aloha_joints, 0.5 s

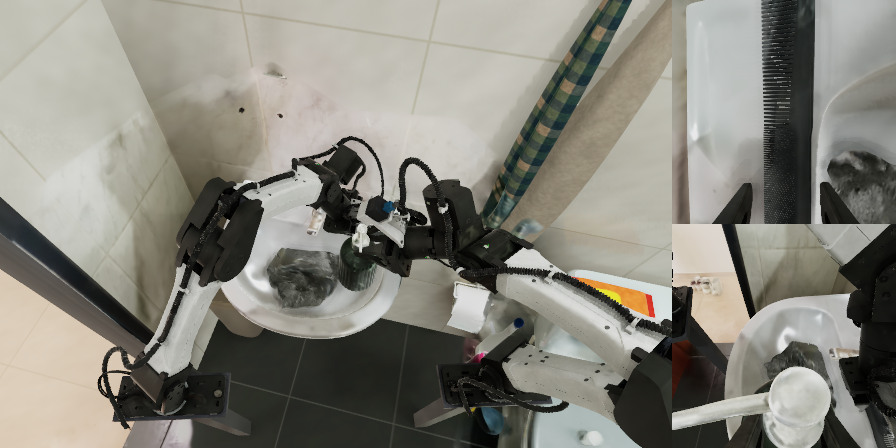R joints 33 63 41 -14 -33 -21, 219 -58 200, 26 83 -50, 95 -31 -2, 33. L joints -40 135 103 -39 16 65, 372 -61 12, 6 -41 -91, -95 26 -18, 45. Camera -126 10 855, 51 -3 -86, -4 -100 1
[-0.694, 2.364, 1.800, -0.676, 0.280, 1.128, 0.48, 0.577, 1.104, 0.708, -0.248, -0.583, -0.366, 0.36]

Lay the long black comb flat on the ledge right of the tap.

[-0.681, 2.217, 1.950, -0.916, 0.295, 1.078, 0.54, 0.577, 1.106, 0.709, -0.248, -0.583, -0.366, 0.00]
